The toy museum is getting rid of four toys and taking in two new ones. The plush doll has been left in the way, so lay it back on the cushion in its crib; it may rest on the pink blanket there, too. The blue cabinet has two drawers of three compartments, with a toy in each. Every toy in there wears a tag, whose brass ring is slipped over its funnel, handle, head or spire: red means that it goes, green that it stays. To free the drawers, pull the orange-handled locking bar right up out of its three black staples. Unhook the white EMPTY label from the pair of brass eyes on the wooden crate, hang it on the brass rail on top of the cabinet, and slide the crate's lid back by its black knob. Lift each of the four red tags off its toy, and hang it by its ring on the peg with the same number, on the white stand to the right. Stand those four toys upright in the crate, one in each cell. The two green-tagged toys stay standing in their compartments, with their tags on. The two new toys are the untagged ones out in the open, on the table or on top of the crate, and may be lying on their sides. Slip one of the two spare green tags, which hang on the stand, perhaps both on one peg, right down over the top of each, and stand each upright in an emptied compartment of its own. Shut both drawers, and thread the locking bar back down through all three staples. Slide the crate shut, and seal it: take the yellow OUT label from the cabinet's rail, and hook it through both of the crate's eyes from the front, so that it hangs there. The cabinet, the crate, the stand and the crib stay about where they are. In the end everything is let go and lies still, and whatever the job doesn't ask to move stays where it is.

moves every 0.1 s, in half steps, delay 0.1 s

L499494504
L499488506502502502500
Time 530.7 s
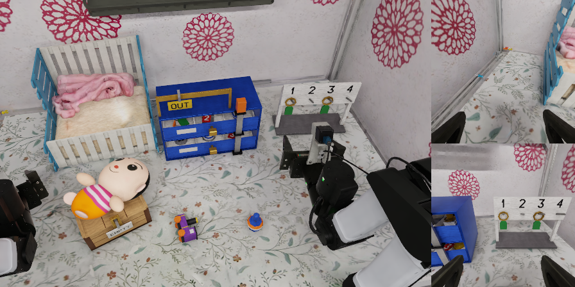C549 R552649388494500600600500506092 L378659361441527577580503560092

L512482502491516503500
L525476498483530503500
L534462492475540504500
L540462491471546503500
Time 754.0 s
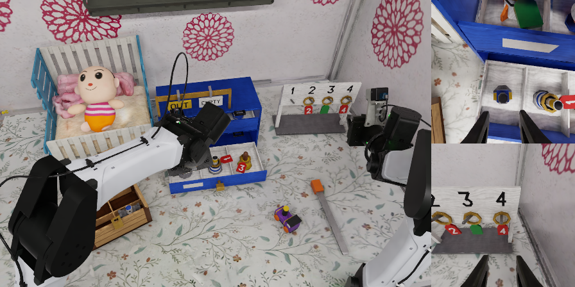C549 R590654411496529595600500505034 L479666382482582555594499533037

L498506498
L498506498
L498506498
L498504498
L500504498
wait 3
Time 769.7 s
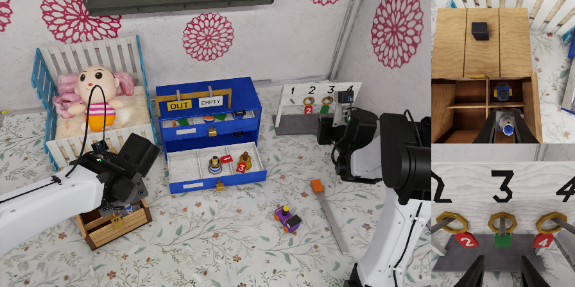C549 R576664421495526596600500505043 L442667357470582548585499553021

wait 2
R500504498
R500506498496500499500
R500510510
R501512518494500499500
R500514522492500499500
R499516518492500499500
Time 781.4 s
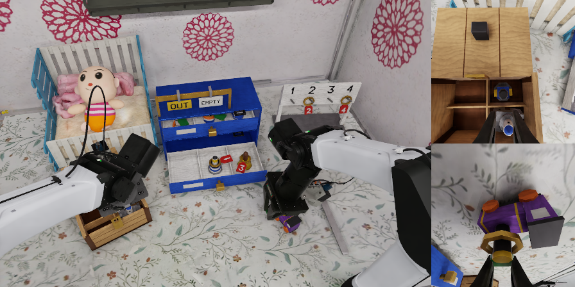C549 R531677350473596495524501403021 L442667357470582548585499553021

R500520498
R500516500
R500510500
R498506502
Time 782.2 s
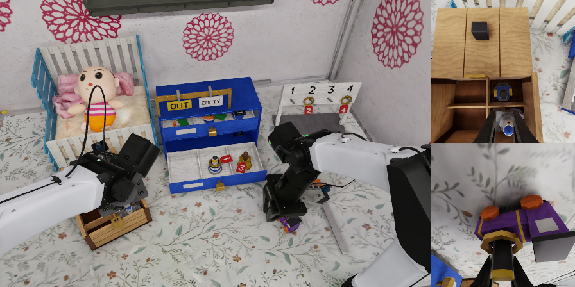C549 R531679350473596495524501403021 L442667357470582548585499553021

hold
hold
hold
hold
R500500498500500500514
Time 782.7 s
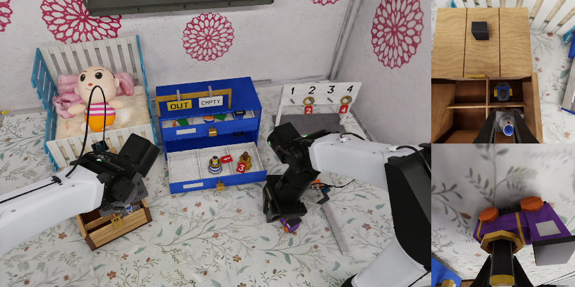C549 R531680350474596494524501403021 L442667357470582548585499553021

R500500498500500500510
R500500500500500500506
hold
hold
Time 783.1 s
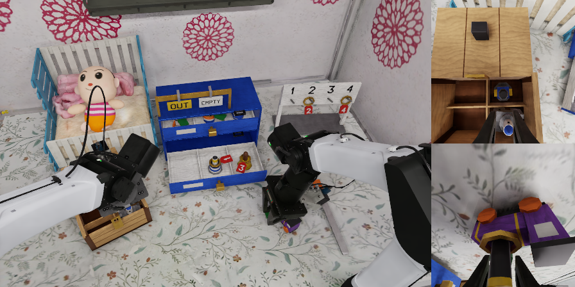C549 R531680350474596494524500403031 L442667357470582548585499553021

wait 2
R501488508504500499500
R503478517509500497500
R514454515512496492500
R524430512514492488500
R523430506522480481500
R519442495525468474500
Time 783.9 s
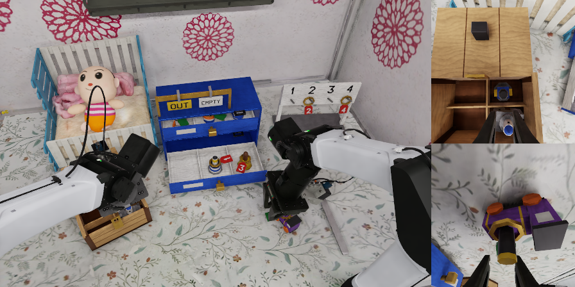C549 R532674352476597499526505404031 L442667357470582548585499553021

R524470482524462468500
R527486474523460463500
R529484483527462464500
R531484487529464464500
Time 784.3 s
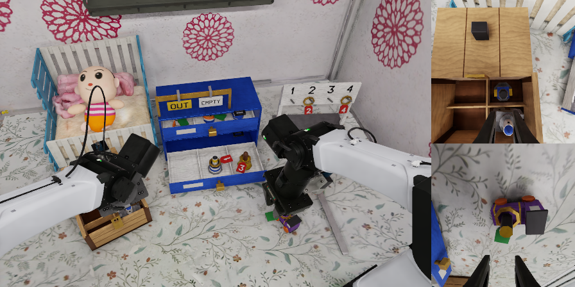C549 R534671349489599506545510411031 L442667357470582548585499553021

R525482496533464465500
R522480504534464467500
R519480505534464467500
R519478509536464468500
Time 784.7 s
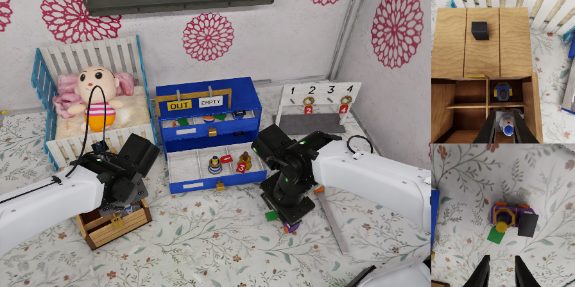C549 R535669347500598518563514423031 L442667357470582548585499553021

R519476509538464468500
R519476509538464468500
R519474509538464468500
R517474509538466468500
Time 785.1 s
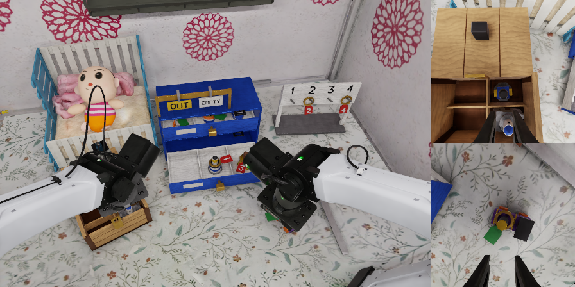C549 R536667345509594532578513439031 L442667357470582548585499553021

R516472511538466468500
R514470511540466469500
R514470511540466470500
R514470511540466470500
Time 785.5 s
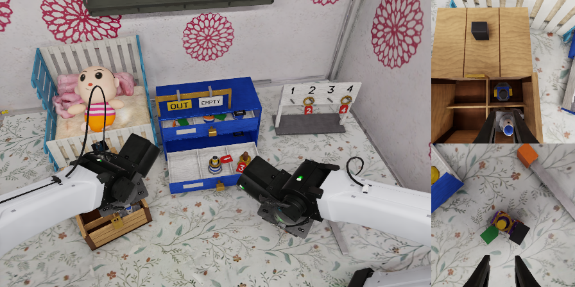C549 R537666344514588545589509455031 L442667357470582548585499553021

R510470510539466472500
R505470509539464474500
R505482517527476483500
R508492526520490489500
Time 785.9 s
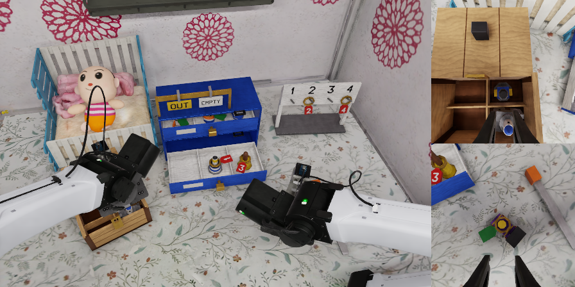C549 R538665342514580558596502474031 L442667357470582548585499553021

R507498530513498494500
R505502527511500498500
R506502525509500497500
R506504523509500497500
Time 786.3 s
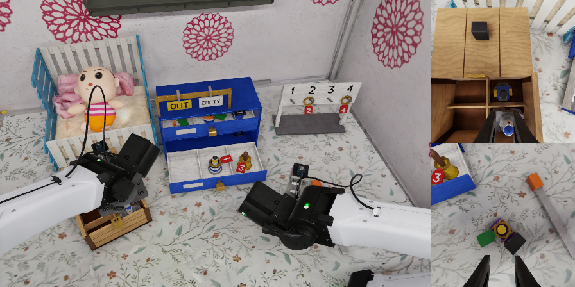C549 R539666345515578561597500477031 L442667357470582548585499553021

R504504521509500497500
R504506521509500497500
R503500517508500499500
R501496514508502499500
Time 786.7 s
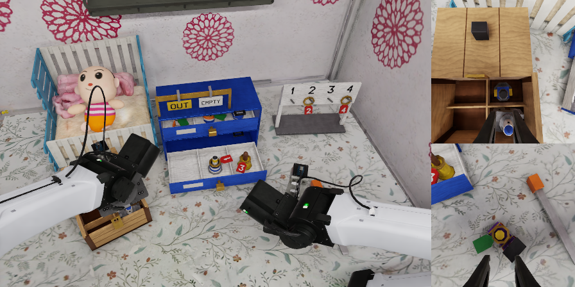C549 R540668346516578561597499477031 L442667357470582548585499553021

R500492512508502499500
R500492512506502499500
R500490512508502499500
R500490512508502501500
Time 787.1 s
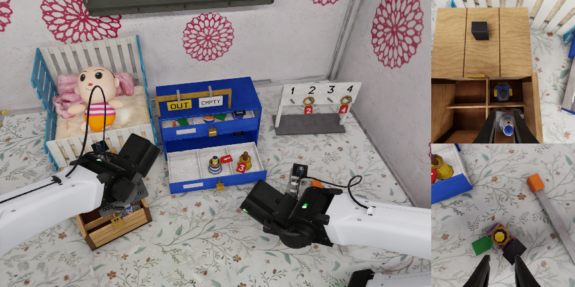C549 R540669346516578561597498477031 L442667357470582548585499553021

R500488510508502501500
R501490508506500499500
R501492504
R501494504
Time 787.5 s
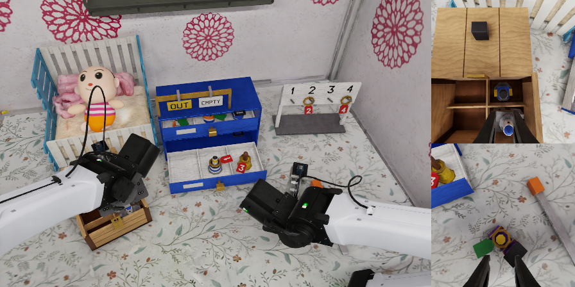C549 R540668347516576563597499476031 L442667357470582548585499553021

R500496502
hold
hold
hold
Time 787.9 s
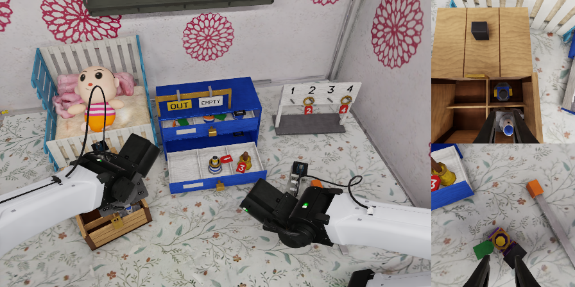C549 R540668348516575564597499477031 L442667357470582548585499553021

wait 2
R496502497498500502500
R495504495495500503500
R495514507497498504500
R495522515
R495528519
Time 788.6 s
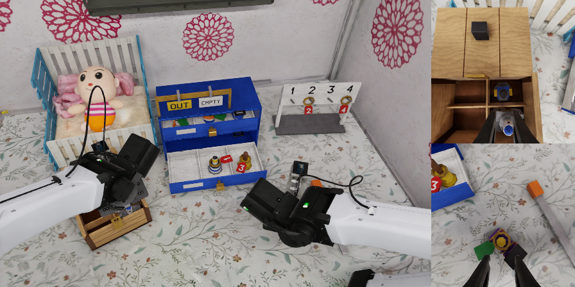C549 R540668349516575564597500476031 L442667357470582548585499553021

R495530517496496501500
R494530513496494501500
R494526511496494501500
R493524507496496501500
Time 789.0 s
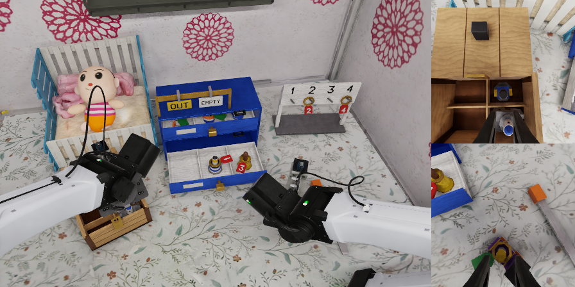C549 R541670352516574565597500476031 L442667357470582548585499553021

R493524505
R497526506
R501528506494498499500
R500524502494498499500
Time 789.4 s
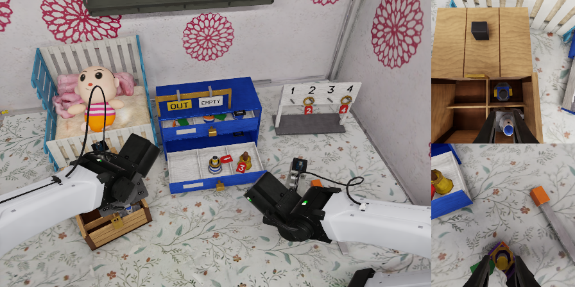C549 R541672354516574566597500476031 L442667357470582548585499553021

R496520499494496499500
R495516495494496501500
R497516495494498501500
R497516493494498501500
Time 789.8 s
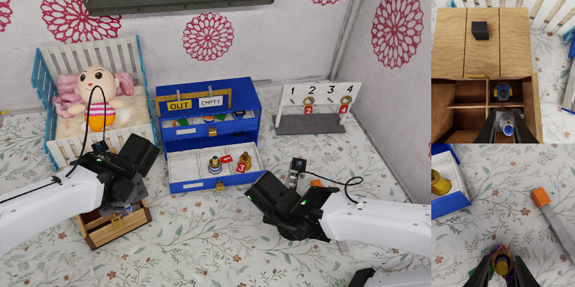C549 R541672355516573566597499476031 L442667357470582548585499553021

R497516493494498501500
R497514493
R497510495
R498504498
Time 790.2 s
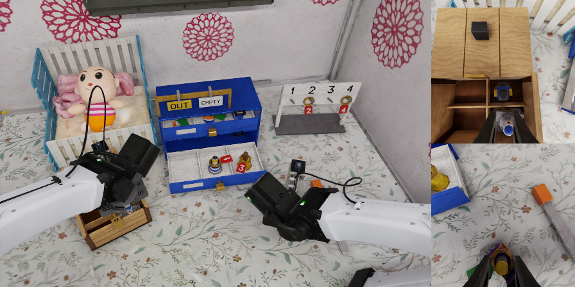C549 R541674354516575564597499477031 L442667357470582548585499553021

hold
hold
hold
R500500500500500500470 L476492484496506501500
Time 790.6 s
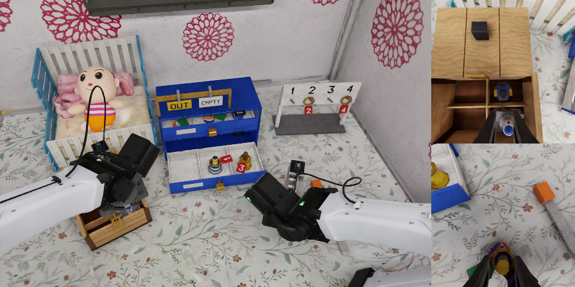C549 R540674354515575564597499477031 L442667357470582548585499553021

R502500500500500500470 L453484469491510503500
R500500500500500500488 L447480464491512503500
R497490504502500502489 L446452472500514500500
R495482507504500503489 L453436479504516499500
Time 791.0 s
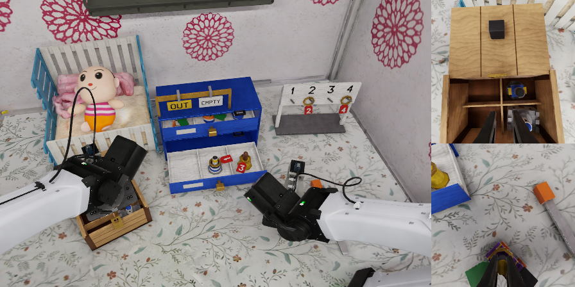C549 R540674354515575564597499477012 L435665353471584547587502550021

R493478507 L460442485504514499500
R486458508501496504490 L450434483506512501500
R480436509501492504490 L443430478508510503500
R454426520497480506490 L455446480506508503500
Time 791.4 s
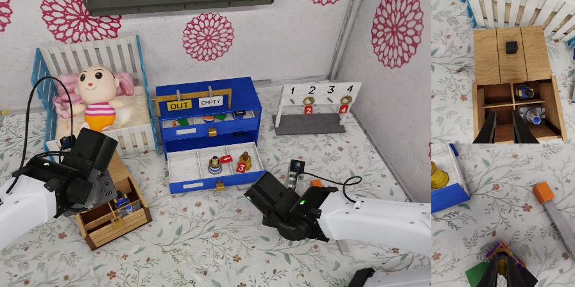C549 R540673354515576563598499478012 L429656352473582551588500547021

R436430527493470505490 L476466486504506503500
R444454520492470501490 L497492493500508502500
R440464520490466498490 L501500496
R435466521490462500490
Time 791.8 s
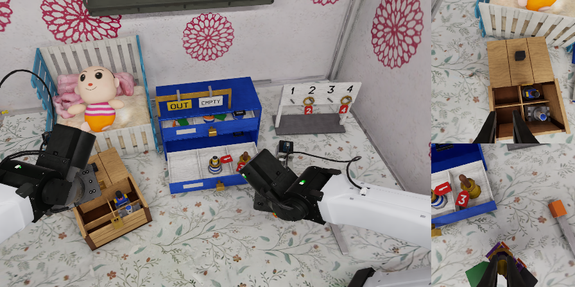C549 R531664358504578563600502491012 L425651350473580554590500545021

R435460525493466503490
R427454532497464506490
R421454533499462506490 L498496500
R423456533501464506490 L498494500
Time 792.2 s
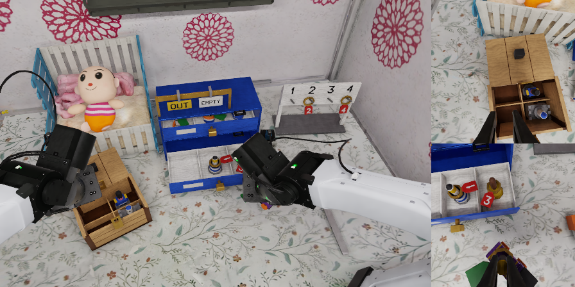C549 R523660362495580560600502506012 L425652350474581553590500543021

R416454536503460505490 L498494500
R412452537503458505490 L500496500
R423456535503464505490
R419456534503460505490
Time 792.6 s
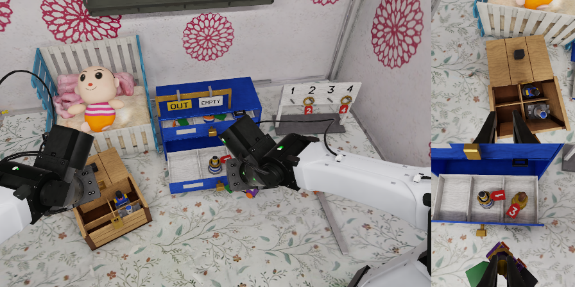C549 R512656366485581556597502523012 L425651350474580554590500543021

R415458534502454502490
R406456540503452505490
R403456542507452505490
R419462532509458508490
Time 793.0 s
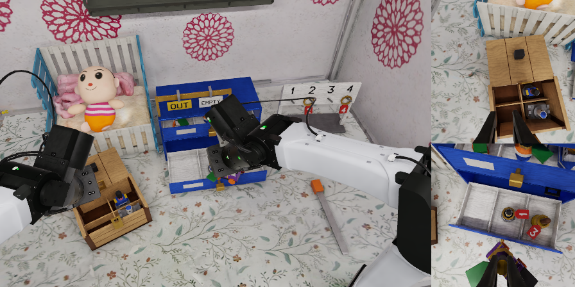C549 R500652372474581552591503542013 L425651350474580554590500543021

R417466534511456508490
R410468539513452508490
R423468535512462510490
R420472539514460511490
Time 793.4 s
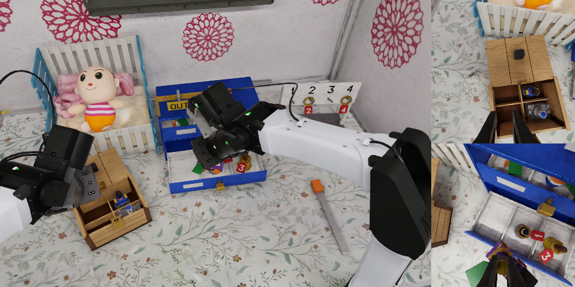C549 R489651378463580546579502561013 L425651350474580554590500543021

R418474540516456511490
R406474550520452514490
R408476551522454514490
R424474537520462514490
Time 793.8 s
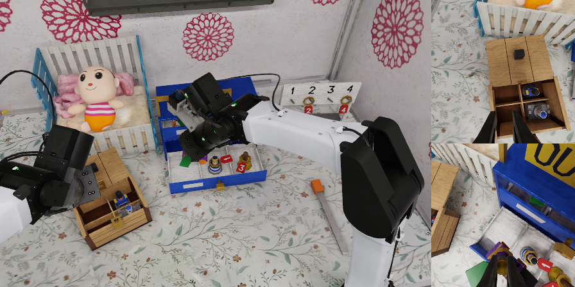C549 R480652382454578542568500573013 L425651350474580554590500543021

R447484521514474511490
R466492510508482510490
R477500506505490507490
R481508503503492507490
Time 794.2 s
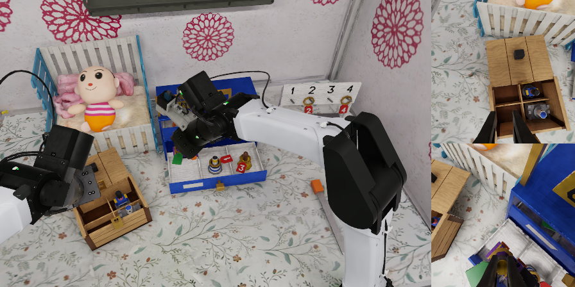C549 R475653385449576540559498581013 L425651350475580554590500543021

R486514501501494506490
R487516502501496504490
R485514503501496506490
R485512503503496507490
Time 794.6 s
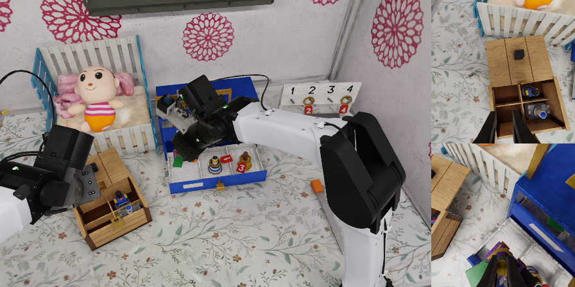C549 R475655384449577539558498581013 L425651350475580554590500543021

R485514503501496506490
R485510503501496506490
R483502505503496507490
R485498505503498507490
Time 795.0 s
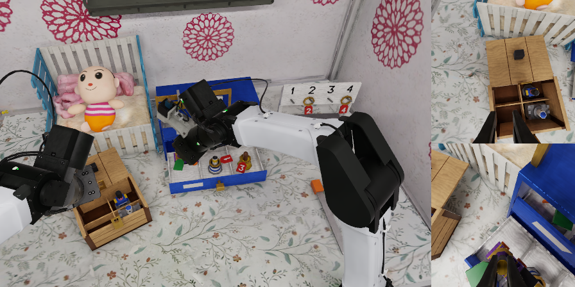C549 R475658384449577538558498581013 L425651350475580554590500543021

R485496505503498507490
R485496505501498506490
R485496503501498506490
R487496502
